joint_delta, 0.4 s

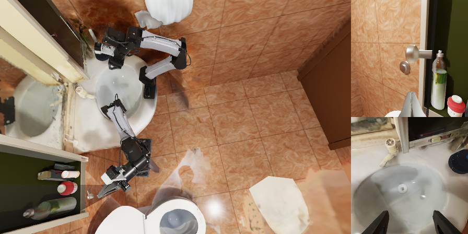R joints 0 38 58 -70 0 0, 177 -224 231, 63 1 -78, 1 -100 -1, 60. L joints 123 23 25 34 75 -32, 70 416 357, 69 71 15, 72 -69 -5, 0. Camera -188 382 1058, 2 -35 -94, -100 -4 0

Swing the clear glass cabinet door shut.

R500500500500500500499 L246429488318488599500
